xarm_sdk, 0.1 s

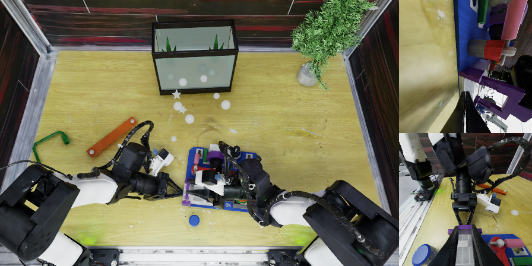R 190 8 97, 10 96 -27, 100 -10 0, 23. L 191 46 24, -9 -84 -53, -4 -53 85, 0. Camera 4 -5 857, 42 -1 -91, 0 -100 1
right.set_servo_cartesian([189.8, 7.9, 96.8, 179.7, -74.3, 84.6])
right.set_gripper_position(218)
left.set_servo_cartesian([191.0, 46.3, 24.5, 122.3, 0.7, -5.7])
left.set_gripper_position(0)

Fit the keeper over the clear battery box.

right.set_servo_cartesian([189.1, 7.2, 94.7, 181.6, -73.5, 82.4])
right.set_gripper_position(115)
left.set_servo_cartesian([190.8, 30.0, 27.0, 121.8, 0.2, -5.8])
